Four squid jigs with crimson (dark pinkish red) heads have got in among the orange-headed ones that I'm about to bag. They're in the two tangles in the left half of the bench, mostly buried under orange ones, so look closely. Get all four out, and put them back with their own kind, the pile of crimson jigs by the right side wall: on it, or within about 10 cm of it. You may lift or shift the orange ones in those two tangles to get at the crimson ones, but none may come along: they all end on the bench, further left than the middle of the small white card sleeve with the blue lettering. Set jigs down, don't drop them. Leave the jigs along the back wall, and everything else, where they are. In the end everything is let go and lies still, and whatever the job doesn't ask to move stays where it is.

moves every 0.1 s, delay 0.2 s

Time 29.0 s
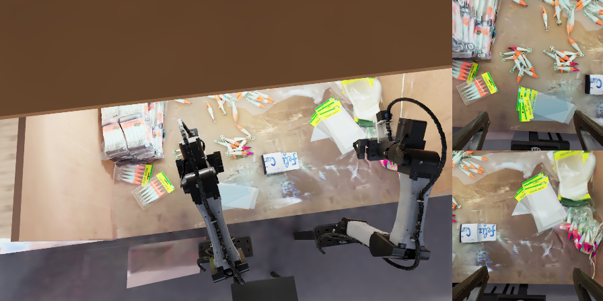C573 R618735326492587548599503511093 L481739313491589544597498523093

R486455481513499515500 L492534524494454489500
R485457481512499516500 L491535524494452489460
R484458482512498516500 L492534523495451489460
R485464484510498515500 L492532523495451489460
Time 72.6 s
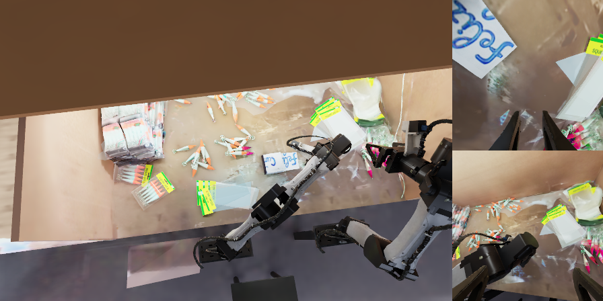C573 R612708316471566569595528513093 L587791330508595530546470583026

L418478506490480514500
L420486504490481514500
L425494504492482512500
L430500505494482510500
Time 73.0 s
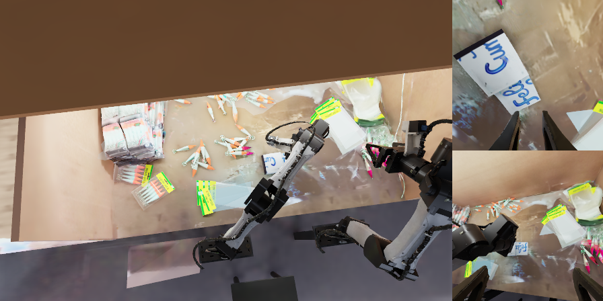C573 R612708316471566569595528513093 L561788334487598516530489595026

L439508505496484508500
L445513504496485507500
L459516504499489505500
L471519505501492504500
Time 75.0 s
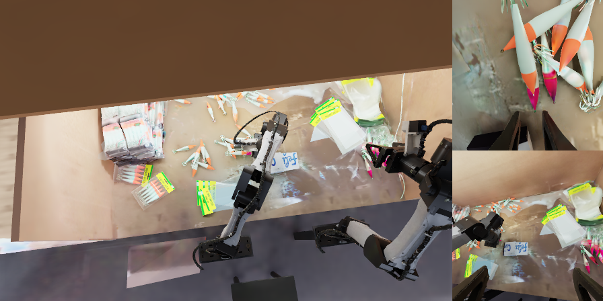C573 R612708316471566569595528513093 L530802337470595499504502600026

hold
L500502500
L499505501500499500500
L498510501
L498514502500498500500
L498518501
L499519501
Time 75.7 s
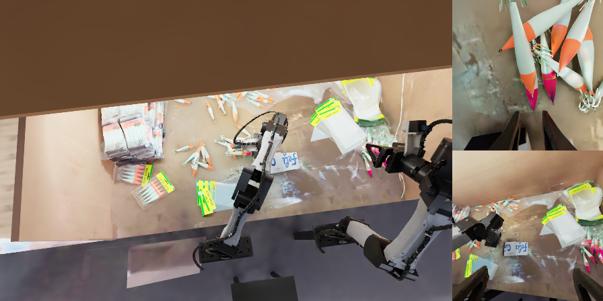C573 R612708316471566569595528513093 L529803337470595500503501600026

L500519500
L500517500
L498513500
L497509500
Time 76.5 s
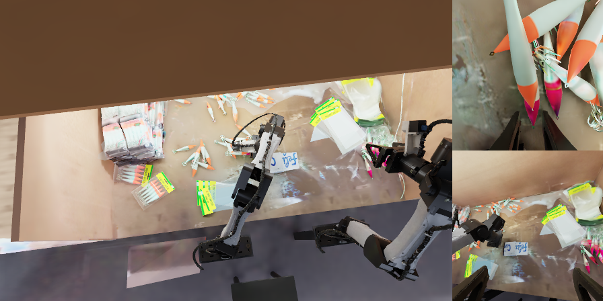C573 R612708316471566569595528513093 L528809337470595500501501600026

L494501501
L496501500
L497501499499502500481
L497501499500502500481
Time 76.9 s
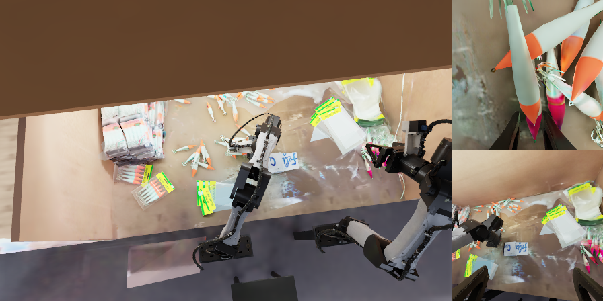C573 R612708316471566569595528513093 L525810337470595499500501600026

L498502500500502500490
L498501500500502500494
L499501500499501500494
L499501500499501500494
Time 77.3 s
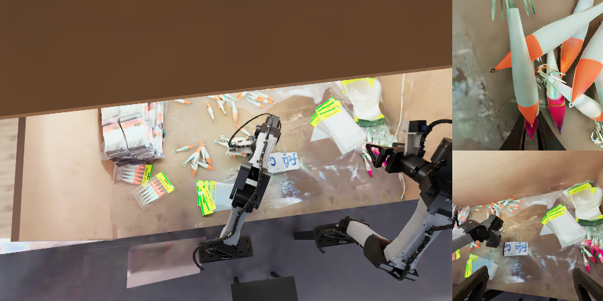C573 R612708316471566569595528513093 L525809337470595500501501600014

L500501497
L503500494
L507499488
L510497481
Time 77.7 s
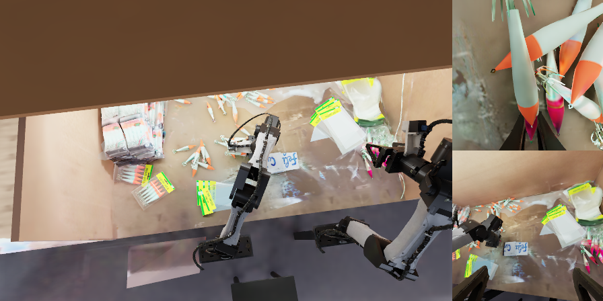C573 R612708316471566569595528513093 L524809337470595500502501600014

L513494476
L517490473
L518482475
L517474477
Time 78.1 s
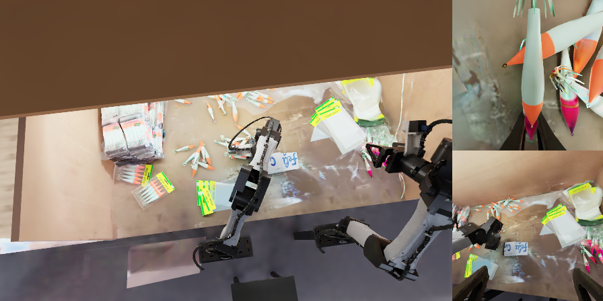C573 R612708316471566569595528513093 L525809332468595499503502600014

L514471482501498497490
L510474484500497498490
L507487486498498498490
L506499488497498498490
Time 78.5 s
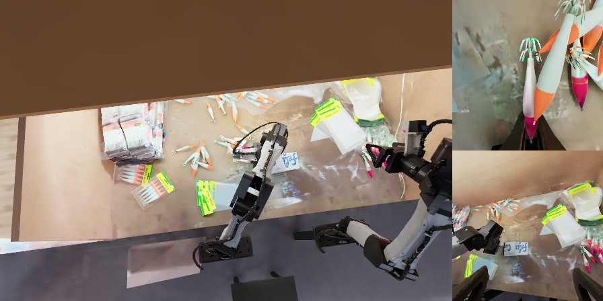C573 R612708316471566569595528513093 L528805328468595501504500600014

L507501491498498498490
L507500492498498498490
L508498495
L508498495
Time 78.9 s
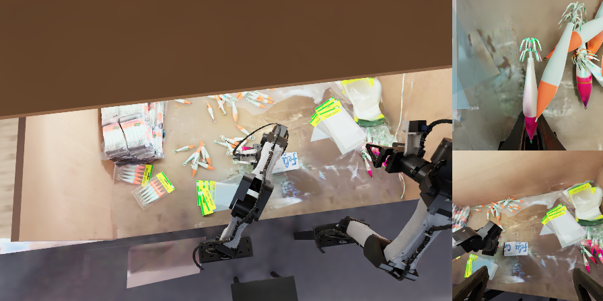C573 R612708316471566569595528513093 L528803326468595500503501600014

L508498495
L508498495
L507498496
L505498497
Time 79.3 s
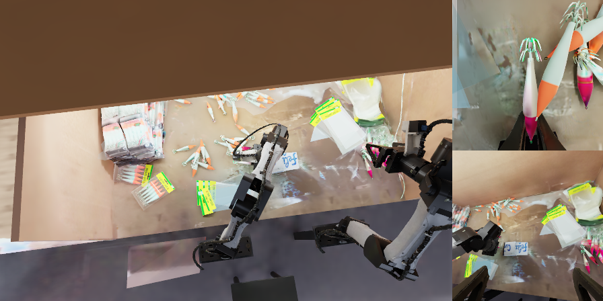C573 R612708316471566569595528513093 L529803326469595500502501600014

L503497498
L501497500
L501497501
L501497502
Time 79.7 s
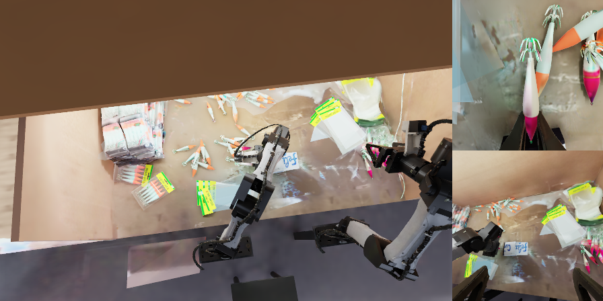C573 R612708316471566569595528513093 L530803325470595498501502600014

L500498502
hold
hold
hold
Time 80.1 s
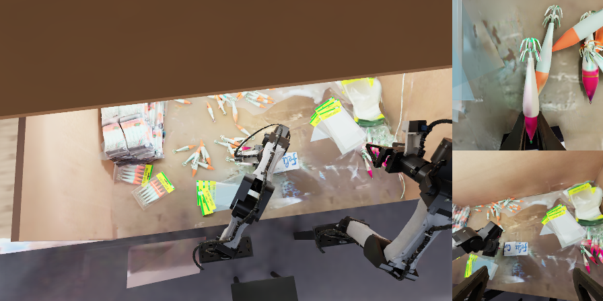C573 R612708316471566569595528513093 L530803325470595498501502600014

L501496501
L503492500
L507481500501502501490
L510473498
L516464497501504502490
L520459494501506502490
L531463491502510501490
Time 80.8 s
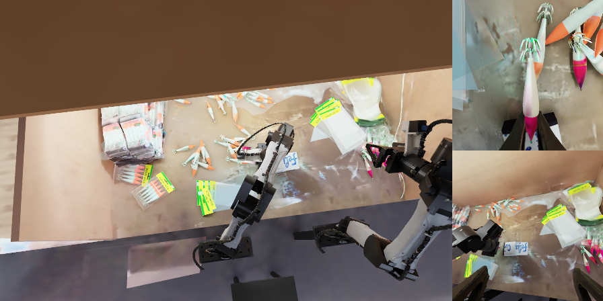C573 R612708316471566569595528513093 L534798326471596500503501600014

L538469489504514500490
L551481488506519498490
L561491490509523496490
L570498494512527494490
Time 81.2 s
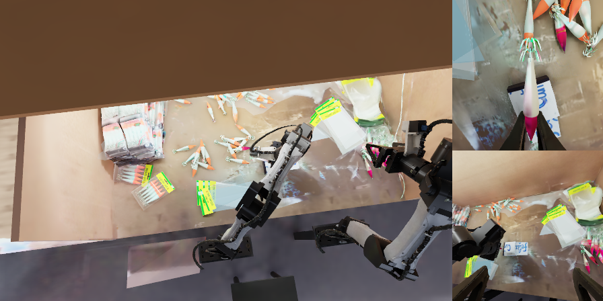C573 R612708316471566569595528513093 L547787324473596508515496599014

L577502499515530492490
L582504504517531490490
L586506507517532489490
L588508509517532489490
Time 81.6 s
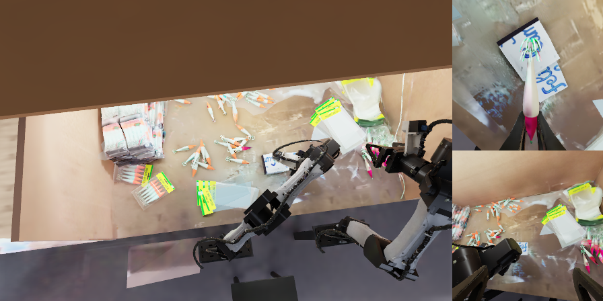C573 R612708316471566569595528513093 L569786317484596521542487590014

L590512510517532489490
L591514508518532489490
L592512507518533489490
L593510508518533488490
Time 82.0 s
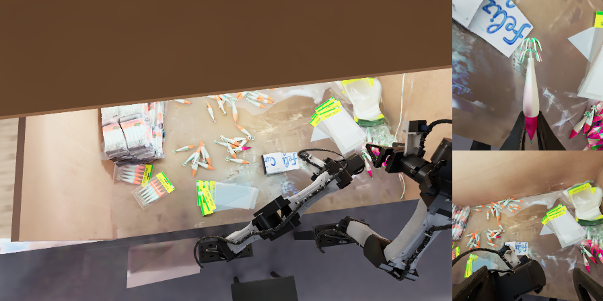C573 R612708316471566569595528513093 L594787314505594535566471569014

L594509508518532488490
L587513510516528489490
L581518509514525490490
L568525511511520492490
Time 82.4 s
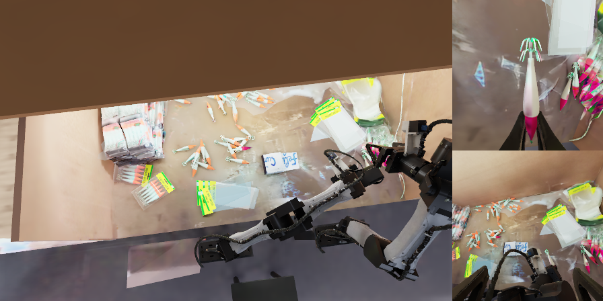C573 R612708316471566569595528513093 L620790313525587542580456541014

L558530513509515493490
L544532515506510495490
L535533515505506496490
L525528511503504496490
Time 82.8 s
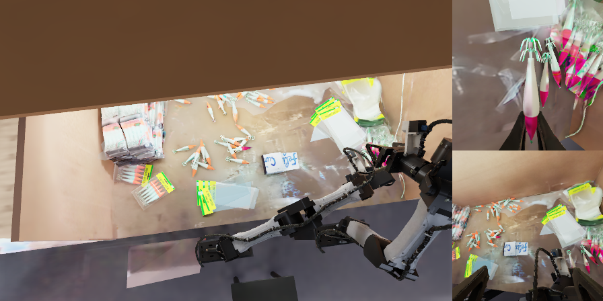C573 R612708316471566569595528513093 L638797315538582543583449523014

L518524509503503496490
L513518507503503496490
L513513507503502496490
L511512507503502497490
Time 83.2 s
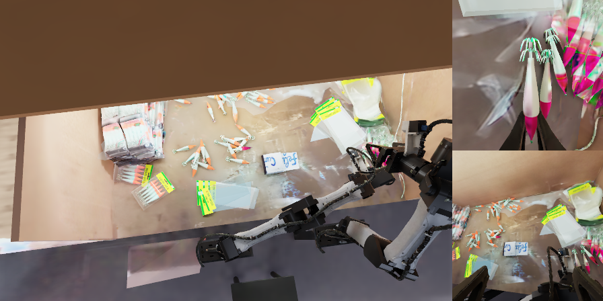C573 R612708316471566569595528513093 L643804316539581543583449520014

L509513506502502498490
L509512506503502498514
L508510506503502497513
L508509506503501497511
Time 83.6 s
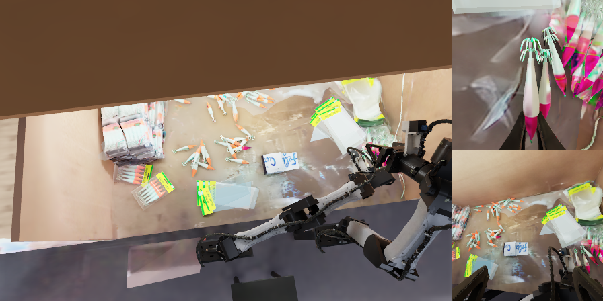C573 R612708316471566569595528513093 L644805317540581543583448520014

L507509505502501498500
L504510503
L502507502
L501500501
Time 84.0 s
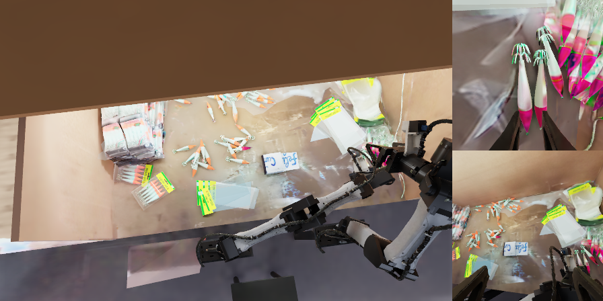C573 R612708316471566569595528513093 L646807317542579544582446518026

hold
hold
hold
hold
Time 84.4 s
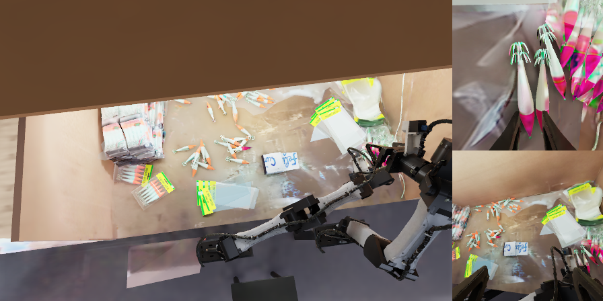C573 R612708316471566569595528513093 L647807318543579544582446517026

L499497499
L498494499
L494485497
L491476496
L480461491
L471447487500501500500
L458437487503504499500
L453430491505508497500
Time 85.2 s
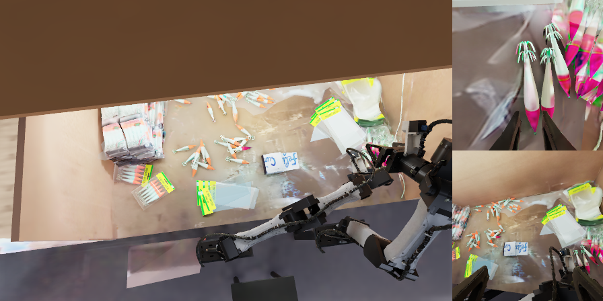C573 R612708316471566569595528513093 L643807316541581543584448518026

L444438499509513497500
L439448509511517497500
L432463517513523499500
L431471520515527500500
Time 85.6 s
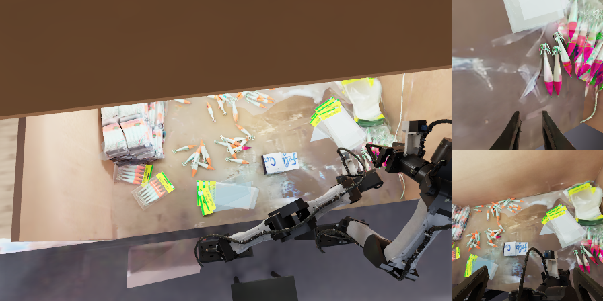C573 R612708316471566569595528513093 L625794311541582541587452510026

L433473520517531500500
L435473518518534500500
L436471517519536500500
L436472516519537501500
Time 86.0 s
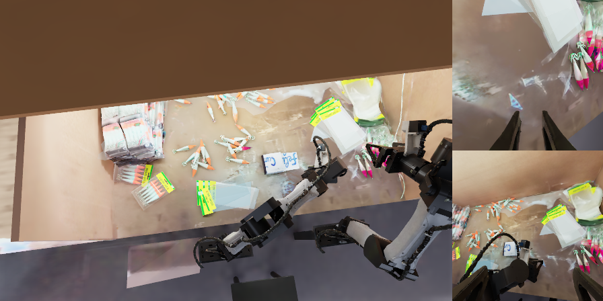C573 R612708316471566569595528513093 L598792318545581538589457487026

L435475514519538502500
L434478511519539502500
L432483507518539504500
L430486503516540505500
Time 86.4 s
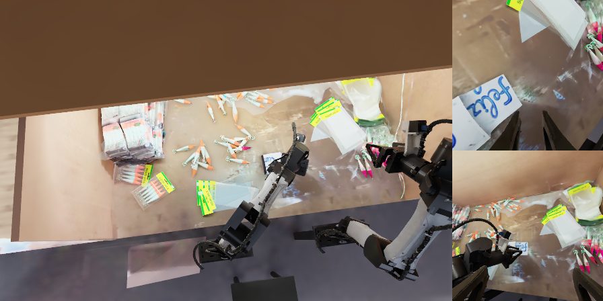C573 R612708316471566569595528513093 L573788326552578536583464457026

L431487500516540505500
L432485499516541505500
L434483502516541504500
L434487502515541504500
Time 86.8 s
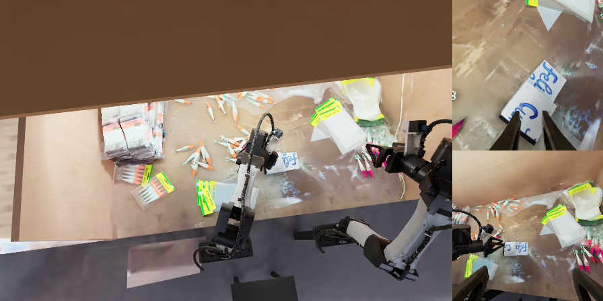C573 R612708316471566569595528513093 L546787333556577530569477431026

L437494498512538503500
L440498494510535502500
L449501492508530500500
L455502492506525499500
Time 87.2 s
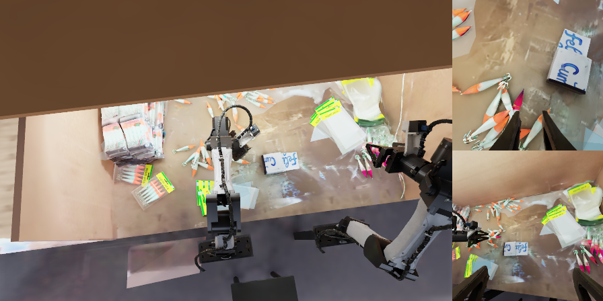C573 R612708316471566569595528513093 L521786340558578524545494411026

L468504491503518497500
L477503492502512496500
L489500491500508495500
L494496493500505495500
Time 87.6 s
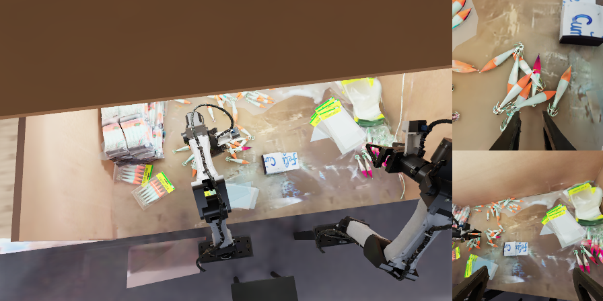C573 R612708316471566569595528513093 L503791342558579517526501404026

L500492494499503495500
L503490494499501495500
L505490494498500495500
L505490494498500495500
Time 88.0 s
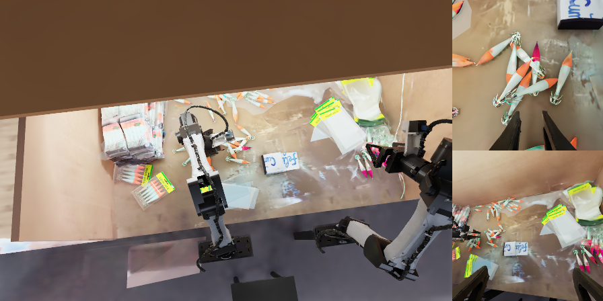C573 R612708316471566569595528513093 L499793342559579515521503402026

L505490494498499494500
L505490494498499494500
L505490496498499495500
L504492497499499497500
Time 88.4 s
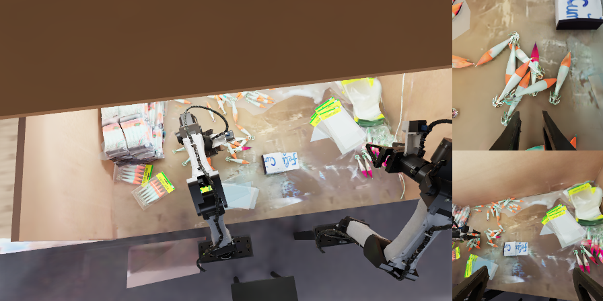C573 R612708316471566569595528513093 L499793341559579514520503402026

L503494499
L502496499
L501497500
L500497500
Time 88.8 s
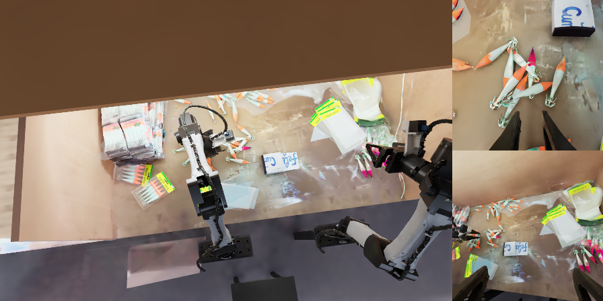C573 R612708316471566569595528513093 L500791340563577513521500402026

L500498500
L500498500
L500498500
L500498500
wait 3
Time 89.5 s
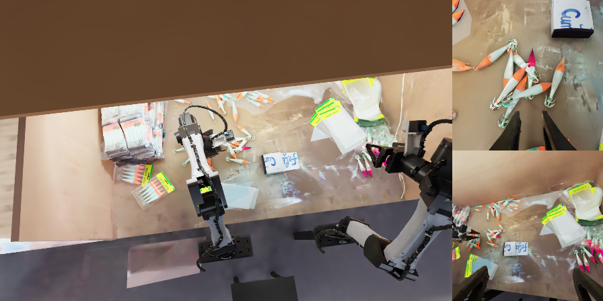C573 R612708316471566569595528513093 L500791340563577513521500402026

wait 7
L501504501
L503506501
L503510501
L503511501
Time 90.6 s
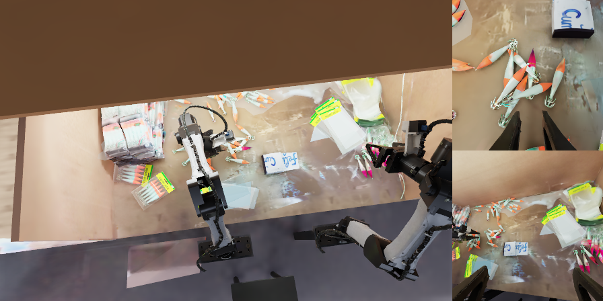C573 R612708316471566569595528513093 L500791340563577514521500402026

L503511502
L503511502
L502511502
L502512501
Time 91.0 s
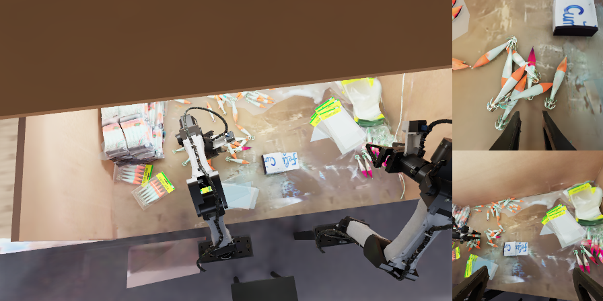C573 R612708316471566569595528513093 L501793340562577514522500402026

L501511501
L501509501
L501507501
L502507500
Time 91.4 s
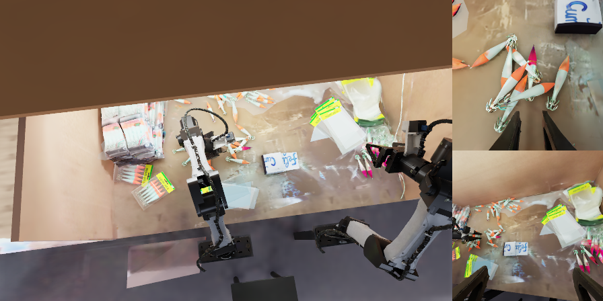C573 R612708316471566569595528513093 L501795340562577515522501402026

L502507500
L502507499
L501507499
L500506499
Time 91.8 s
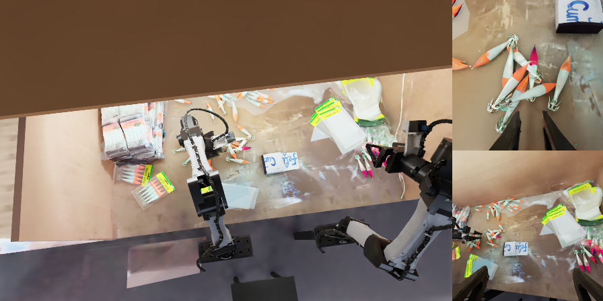C573 R612708316471566569595528513093 L501795341562577516522502402026

L500504499
hold
hold
hold
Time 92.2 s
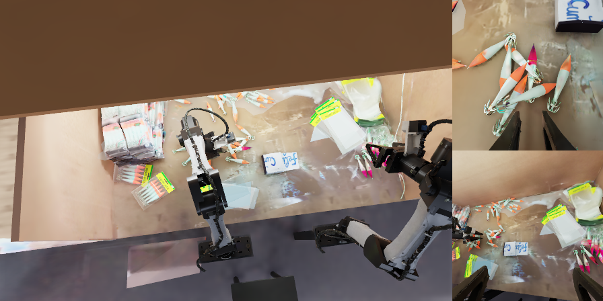C573 R612708316471566569595528513093 L501796341562577514522501402026

L500503500
L500507500
L500514500
L501519500
L501521501
L500521502
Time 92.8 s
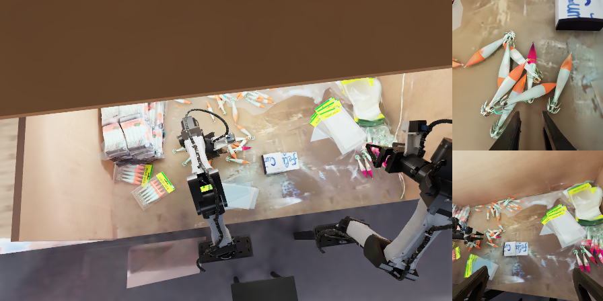C573 R612708316471566569595528513093 L502798340562577514522500402026

L500518503
L499517503
L499513503
L499511504
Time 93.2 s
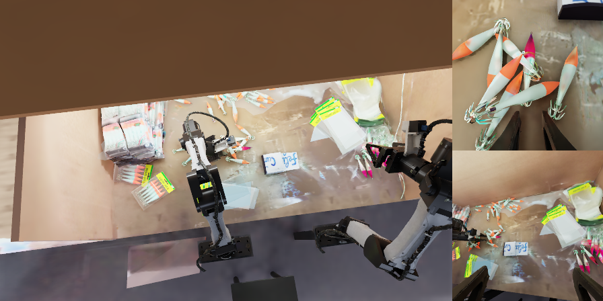C573 R612708316471566569595528513093 L502805339563577513522499402026

L500506503
L501503503
L505501502
L509501503
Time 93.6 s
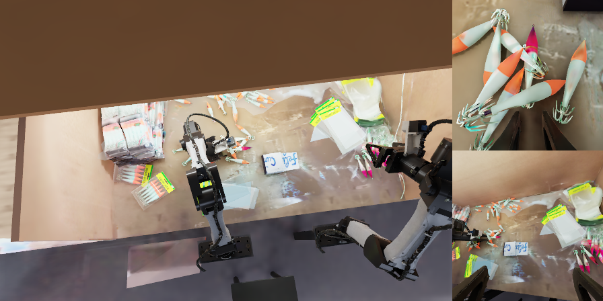C573 R612708316471566569595528513093 L502808340562577514522500402026

L512501503
L513500504
L510500503
L509501502
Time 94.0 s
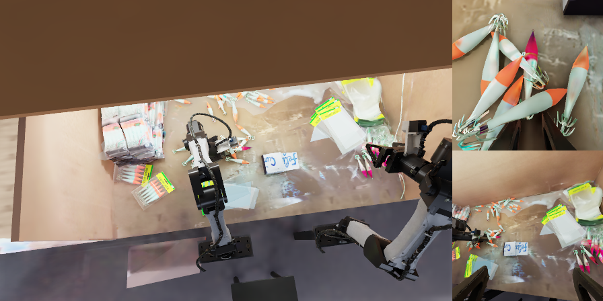C573 R612708316471566569595528513093 L504809340563577513521500402026

L506501501
L504501500
L502501499500500501474
L500501498500500502474
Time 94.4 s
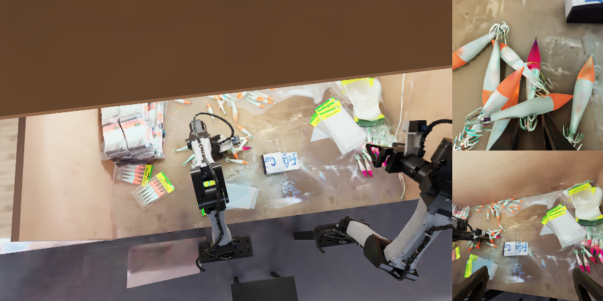C573 R612708316471566569595528513093 L507809342564576514522500402026

L500501497499500502485
L500501497499500502485
L500500497499500502485
L497496497499500505490
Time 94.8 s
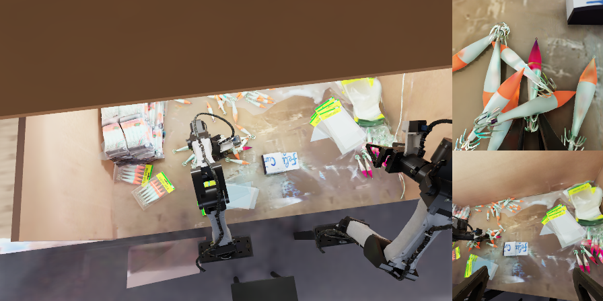C573 R612708316471566569595528513093 L508809342564576515522501403016

L495491498498500508490
L494484498498500516490
L494479498497500522490
L495473500496500529490
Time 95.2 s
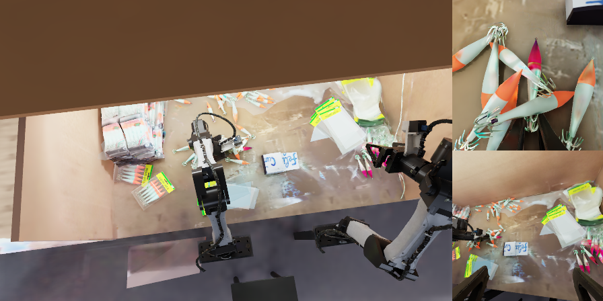C573 R612708316471566569595528513093 L508809342562577515522501403016

L496468503496499532490
L497465505497498535490
L497462504498497537490
L497463504498496537490
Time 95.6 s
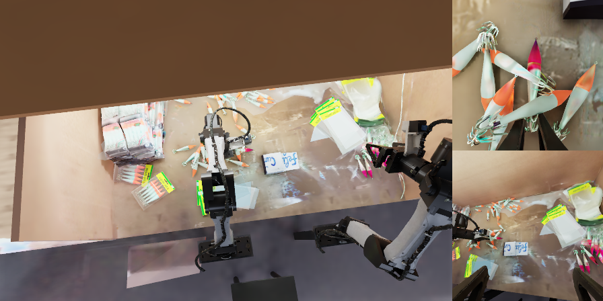C573 R612708316471566569595528513093 L510804341538592508518501402016

L497464503498495536490
L497467503498494534490
L497474501497494532490
L494481499496494526490
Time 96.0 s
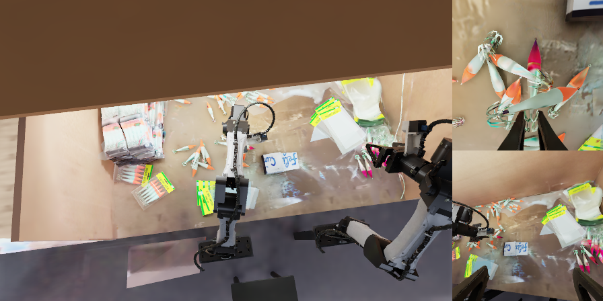C573 R612708316471566569595528513093 L514795342507600507515506401016

L492484497496495521490
L485478497498495509490
L482473498500496498490
L481470499501497486490
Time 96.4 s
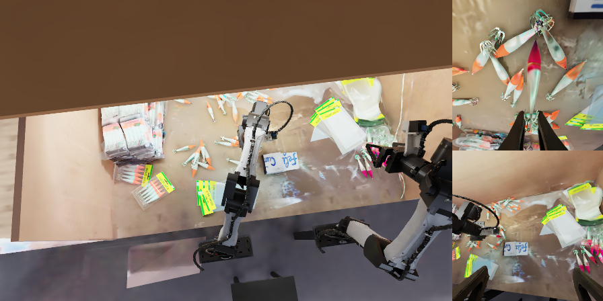C573 R612708316471566569595528513093 L518788342479598505514508401016

L482465500503498478490
L491463502506500476490
L499465503507502477490
L506478504506503483490
